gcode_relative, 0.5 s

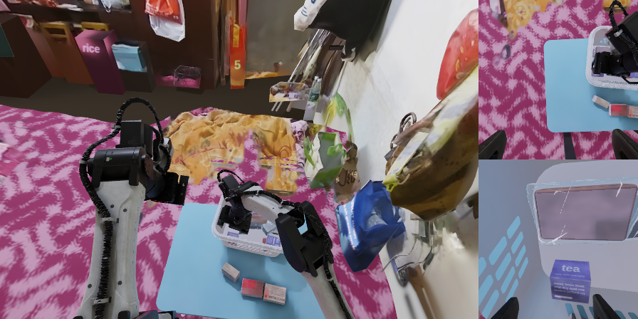R 371 108 69, 1 19 -98, -14 -97 -19, 65. L 277 269 403, 44 -2 -90, -3 -100 1, 94. Camera -81 64 934, 68 4 -73, 10 -99 3

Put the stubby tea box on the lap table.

T1 G91 G1 X-2.4 Y-4.2 Z-12.7 A0.1 B0.8 C0.0 S65.8
T2 G91 G1 X0.0 Y0.0 Z0.0 A0.0 B0.0 C0.0 S94.0
